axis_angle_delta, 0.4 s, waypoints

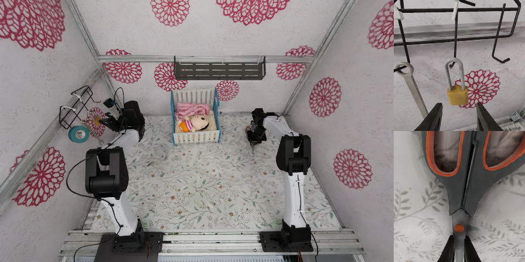R 495 -280 14, 9 0 -100, -6 -100 0, 13. L 465 497 274, 20 98 -4, 98 -20 -4, 44. Camera -57 52 804, 64 1 -77, 0 -100 -1

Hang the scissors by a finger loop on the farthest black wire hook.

right position: -0.6 1.7 4.2; rotation: 0.70 -0.58 -0.42 6.1; gripper: 0.0
left position: -2.8 -5.1 1.1; rotation: -0.47 -0.34 -0.82 18.1; gripper: 4.4
